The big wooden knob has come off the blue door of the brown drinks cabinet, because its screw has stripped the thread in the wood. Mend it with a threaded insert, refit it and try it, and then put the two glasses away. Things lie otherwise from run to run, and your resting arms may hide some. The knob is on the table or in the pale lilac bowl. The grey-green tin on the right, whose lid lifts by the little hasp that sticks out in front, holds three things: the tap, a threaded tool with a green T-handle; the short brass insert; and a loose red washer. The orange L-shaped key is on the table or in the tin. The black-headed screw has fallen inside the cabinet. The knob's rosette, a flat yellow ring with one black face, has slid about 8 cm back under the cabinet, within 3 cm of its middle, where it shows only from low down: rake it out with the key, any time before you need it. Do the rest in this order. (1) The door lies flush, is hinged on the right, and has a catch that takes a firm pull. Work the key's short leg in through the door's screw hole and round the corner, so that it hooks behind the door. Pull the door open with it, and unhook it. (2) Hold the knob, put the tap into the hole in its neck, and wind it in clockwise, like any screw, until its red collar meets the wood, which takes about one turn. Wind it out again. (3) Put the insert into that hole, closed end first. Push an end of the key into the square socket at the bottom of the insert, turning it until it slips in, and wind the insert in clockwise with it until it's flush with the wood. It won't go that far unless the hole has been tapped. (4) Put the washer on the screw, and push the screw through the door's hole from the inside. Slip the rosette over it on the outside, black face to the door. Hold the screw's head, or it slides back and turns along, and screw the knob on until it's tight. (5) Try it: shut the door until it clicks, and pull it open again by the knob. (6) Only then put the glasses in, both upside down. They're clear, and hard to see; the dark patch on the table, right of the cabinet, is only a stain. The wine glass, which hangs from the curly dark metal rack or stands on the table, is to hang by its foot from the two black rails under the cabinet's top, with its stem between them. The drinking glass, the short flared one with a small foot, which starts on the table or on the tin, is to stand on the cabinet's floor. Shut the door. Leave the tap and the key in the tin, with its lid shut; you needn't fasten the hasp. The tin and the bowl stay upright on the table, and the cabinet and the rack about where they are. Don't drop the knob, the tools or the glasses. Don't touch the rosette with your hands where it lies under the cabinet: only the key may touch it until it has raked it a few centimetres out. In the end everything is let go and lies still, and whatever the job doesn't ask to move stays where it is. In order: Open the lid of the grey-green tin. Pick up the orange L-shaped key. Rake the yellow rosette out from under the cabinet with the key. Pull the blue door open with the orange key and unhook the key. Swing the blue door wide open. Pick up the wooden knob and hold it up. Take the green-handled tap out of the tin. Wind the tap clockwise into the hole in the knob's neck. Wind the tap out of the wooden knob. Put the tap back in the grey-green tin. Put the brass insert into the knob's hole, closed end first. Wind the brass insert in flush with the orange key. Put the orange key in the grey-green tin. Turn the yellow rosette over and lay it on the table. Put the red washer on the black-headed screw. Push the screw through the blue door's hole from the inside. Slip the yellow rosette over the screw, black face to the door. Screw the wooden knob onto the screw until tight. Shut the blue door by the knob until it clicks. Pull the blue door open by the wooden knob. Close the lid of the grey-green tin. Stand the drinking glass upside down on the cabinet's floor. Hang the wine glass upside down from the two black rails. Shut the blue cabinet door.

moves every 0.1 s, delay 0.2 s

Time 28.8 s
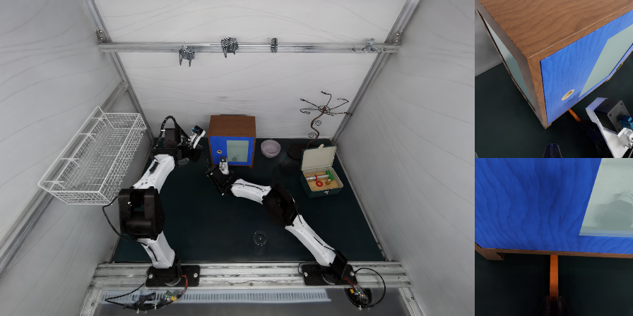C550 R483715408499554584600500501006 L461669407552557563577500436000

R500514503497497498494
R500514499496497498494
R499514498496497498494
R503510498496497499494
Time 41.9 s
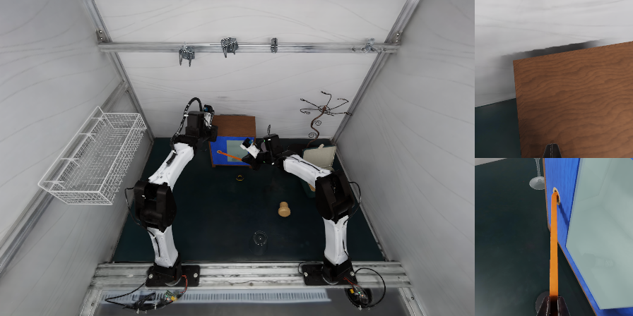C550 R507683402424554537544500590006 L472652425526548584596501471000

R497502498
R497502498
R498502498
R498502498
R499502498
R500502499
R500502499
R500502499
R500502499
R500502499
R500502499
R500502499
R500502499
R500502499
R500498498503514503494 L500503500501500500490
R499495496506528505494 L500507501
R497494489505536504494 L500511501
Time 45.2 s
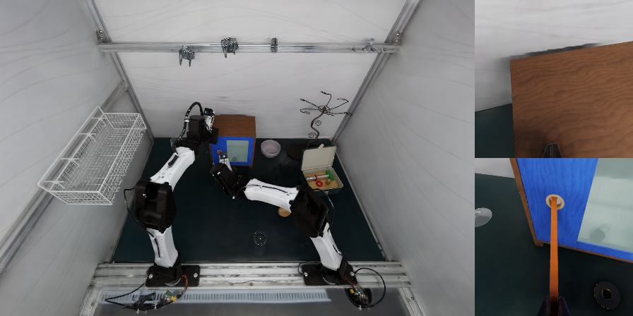C550 R484685389480552583597501522006 L472655426526543586596501470000

R509488485501491500494 L499511497496500501500
R508488485501489500494 L500511497496500501500
R507489483501487499494 L500511497496500501500
R511488475501482499494 L499510497496500501500
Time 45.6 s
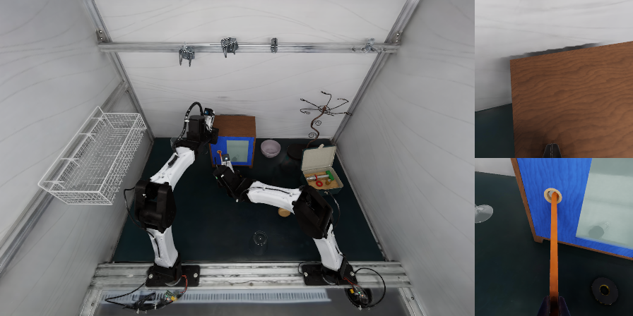C550 R486686387477550583597502525006 L472655426526543586596501470000

R514488467501477498494 L499510498496500501500
R519488460501473497494 L499510498496500501500
R520489465502472497494 L500510498497500501500
R521493471502471498494 L500500495493502502500
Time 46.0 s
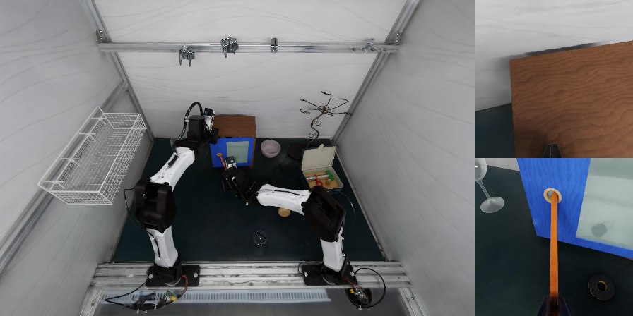C550 R490686381465550579592503539006 L472655425526543586596501470000

R525496476501472498494 L499491493490504503500
R525497484501477498494 L502482481488512504540
R524499492501483497494 L507474473490521504540
R516499496502489497494 L501473455497533502531
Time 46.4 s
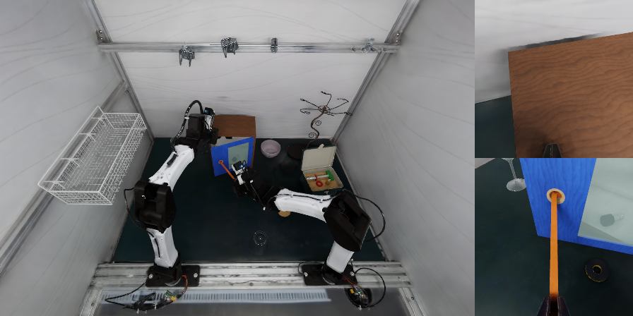C550 R498685374449552569581502558006 L472655423527551582595500468007

R509499495502492498494 L492472441503543499506
R506499494501495498494 L486476434512546495500
R506499493501496499494 L488465438524547490500
R506498494500496499494 L495466448532541485500
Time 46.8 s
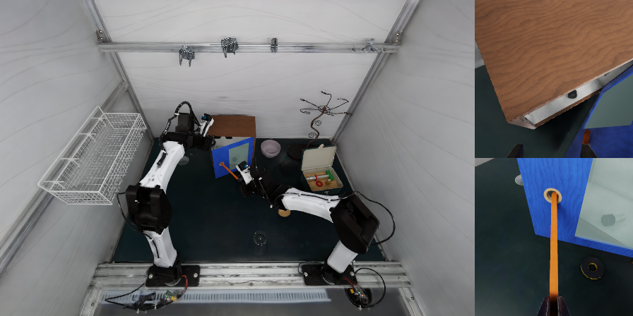C550 R502685374444552565576500565006 L468661406545568558583492445045

R506498494500496499494 L498471457534536481500
R505498495500497499494 L509480485534527486500
R503499496 L517483512536520493500
R501499498 L521473525535513498500
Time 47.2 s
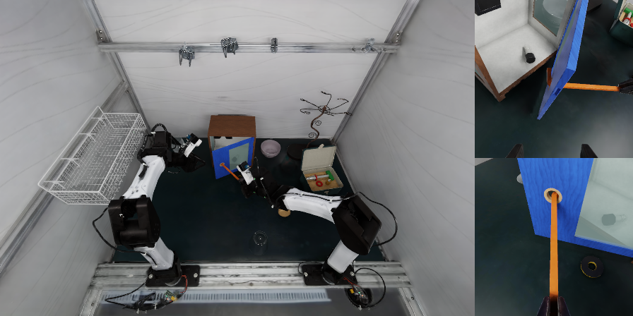C550 R503685373443552563574500567006 L461668384571558539560479423045

L521467527531509499500
L514464525527506499500
L508463524524504499500
L504465522522503499500
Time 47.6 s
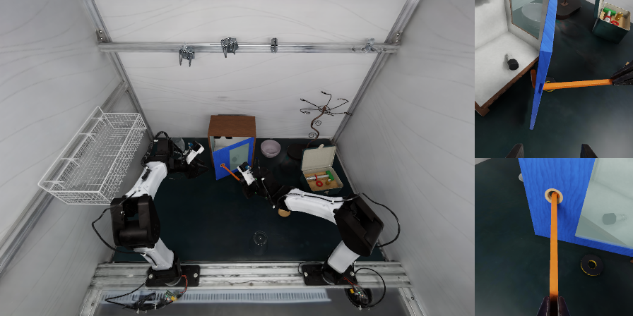C550 R503685373443553563574499568006 L466672383577552536551484415045

L504465522522503499500
L504465522521503499500
L504465522521503499500
L503466521521503499500
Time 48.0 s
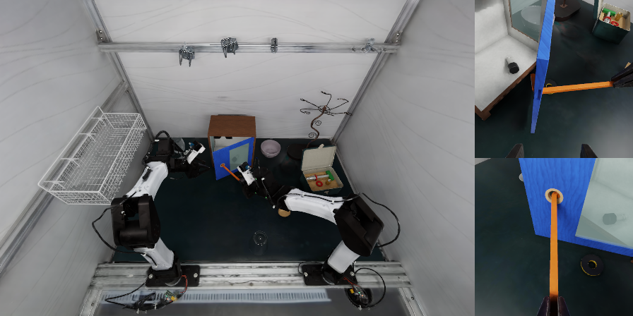C550 R503685373443553563573499568006 L467672383578551537550486415045

L502470519519502499500
L501478515515501500500
L500484512512500500500
L500488509509500501500
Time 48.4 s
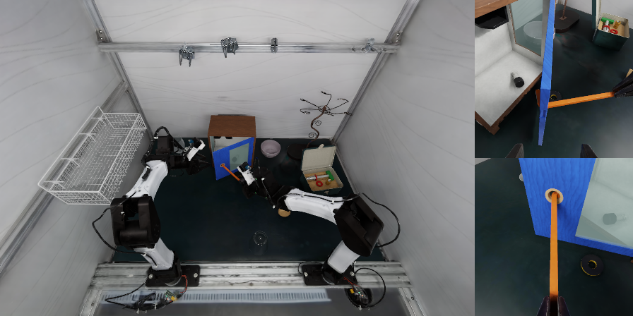C550 R503685373443553563573499568006 L468667386579546540548493413045

L499491506506500501500
L499494503504500500500
L499497501
hold
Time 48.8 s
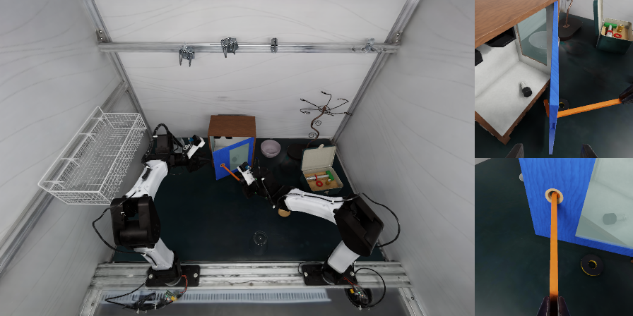C550 R503685373443553563573499568006 L468664389579543543548500412045

L499501498
L499502498
L499502498
L499502498
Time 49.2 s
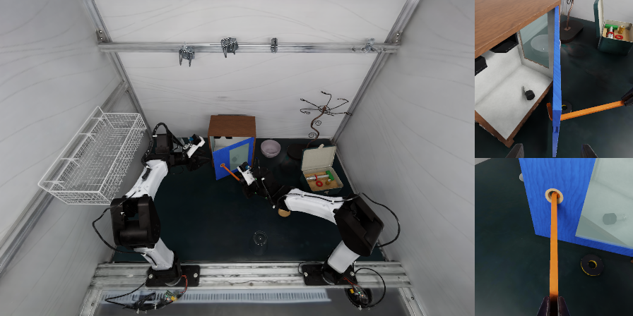C550 R503685373443553563573499568006 L468663389580542544548501412045

L499502498
L500502498
L500502498
L500502498
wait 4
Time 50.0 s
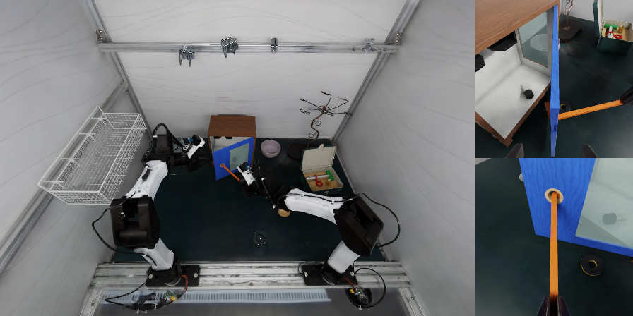C550 R503685373443553563573499568006 L468663389580542543547501412045

L508506508500499501500
L516511515501498501500
R498503500498485500494 L522514518
R496506501497471500494 L524518520499498501500
R503506507497463500494 L518519518497498501500
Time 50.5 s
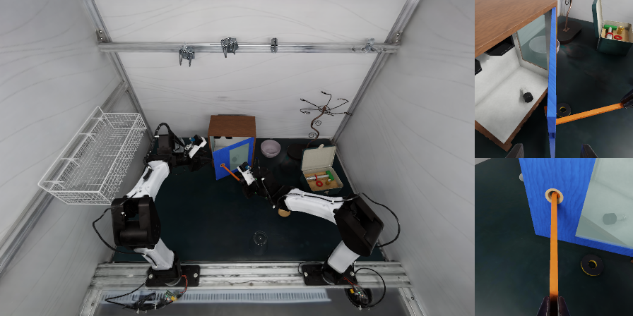C550 R503685373442553562573499568006 L471663389580541543546503411045

R506507508497460500494 L513519514496498501500
R508510508497460500494 L507514511497497501467
R509512507496461500494 L503510510498497501467
R508511508496462501494 L500510509498497501483
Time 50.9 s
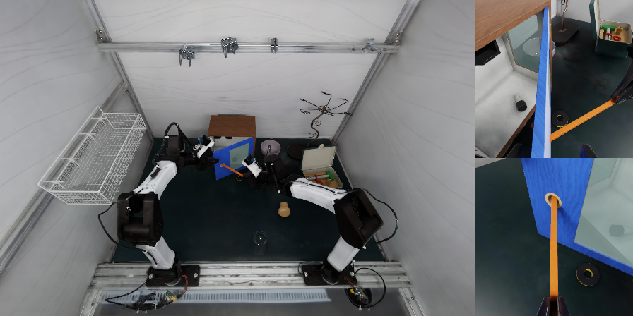C550 R508684380428553544553502585006 L477666391581541542545502411037

R510511510496464501494 L501511507498498501500
R509510510495466501494 L501511507498498501500
R509509510495468501494 L501512507497498501500
R508509508496472501494 L501511506497498501500
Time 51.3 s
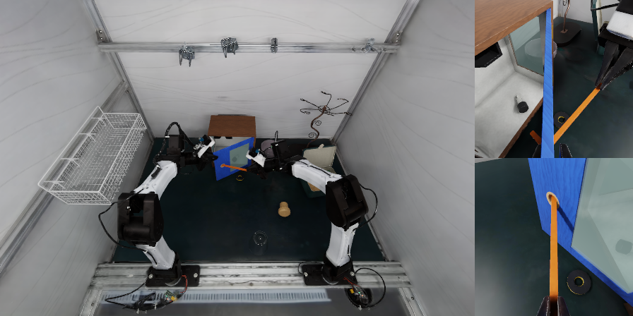C550 R512684388418554518524504597006 L478666392581541543546502411013

R506509512500476502494 L499509505
R502508519508481504494 L496505506
R496506526514484505494 L495502505
R493506522516488506494 L495500504
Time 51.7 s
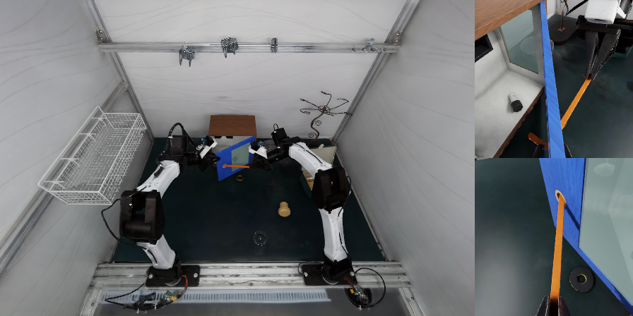C550 R515683392417555493501514599007 L480668392581542541545500411013

R491506518516491506494 L495499504
R490505514515493507493 L497498502
R489505513514494506493 L497498502
R488505508514494506493 L497498501
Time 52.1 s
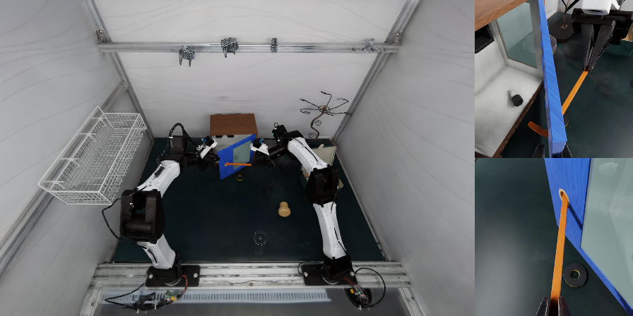C550 R517684396417555489495513599007 L479669393580543542546500411013

R488505503514494507493 L497498501
R488505497513495506493 L497498501
R488503492511495504493 L498498501
R489502486509495503493 L498498501
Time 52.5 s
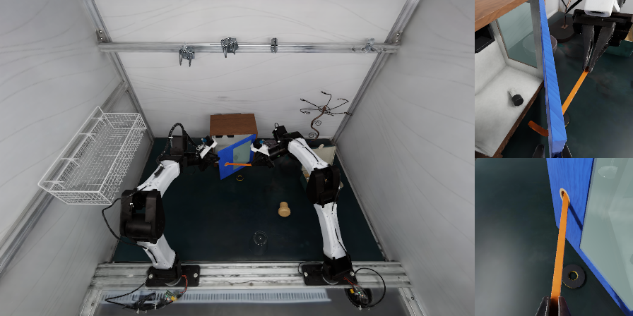C550 R517685396416554490494509599007 L479669393580543542546500411013

R490502479507495502493 L498498501
R494501472505495502493 L498498501
R497500466504494501493 L498498502
R510500459500495501493 L498498503
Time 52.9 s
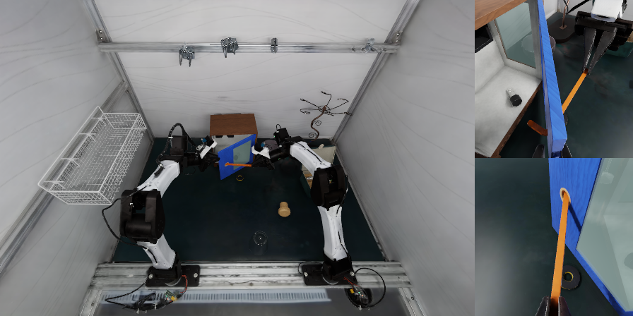C550 R518685395415553495494500600007 L479669392581543541545499411013

R522500452495496501493 L499498503
R542501444491499502494 L505492492504492500500
R560498445491503502494 L514486480505485499500
R574494448492507502494 L524486465504478497500
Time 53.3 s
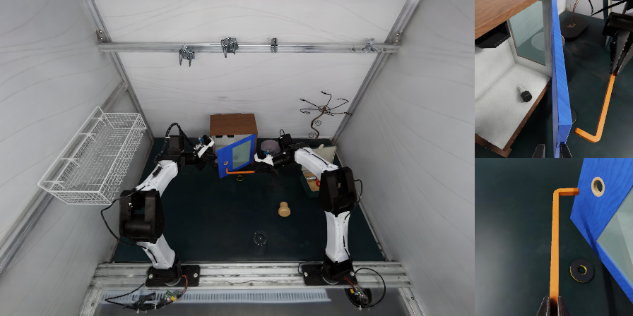C550 R522687385416554495492496600006 L475669395577544546551502414013

R575492450493508502494 L533480460504474496500
R570495448493506502494 L540486466502472495500
R568499446493505502494 L541498473499470495500
R568511454494507502494 L545499479498470494512
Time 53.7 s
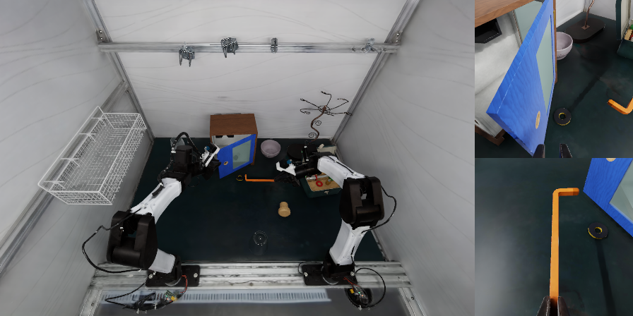C550 R546686373416555503501497600006 L483667384566543562566506425013

R567521461495508503494 L546495480498470494512
R562536469497511504494 L550493480499472495506
R558547475498514504495 L553495482499474496500
R544559479496514504494 L551496489499478496500
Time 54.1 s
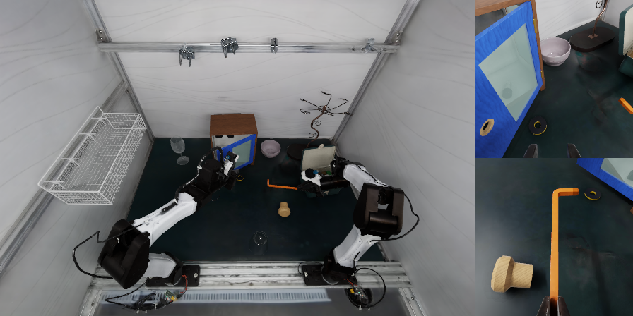C550 R572690364418555515514494599006 L501667374552542574581504441024

R532565485496513504495 L545499492498483496500
R513555488495507504495 L532506491497489498500
R501544490494504504495 L525512489496494500500
R495528491493501504495 L514513489496497501500
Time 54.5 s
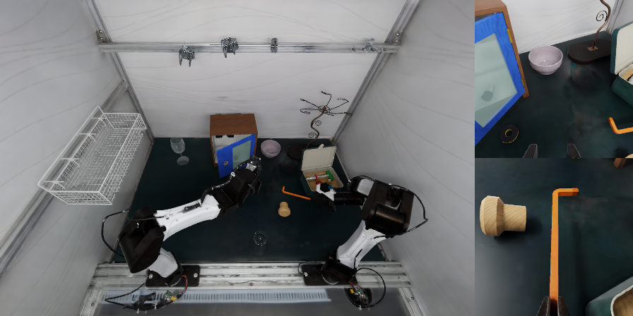C550 R588707359421554528530494595006 L520665370541540582589501455024

R493519489492501505495 L509511490497499502500
R492513487491501505495 L505507491
R492511486491501506495 L505504492
R491509485491501506495 L502501489498502501526
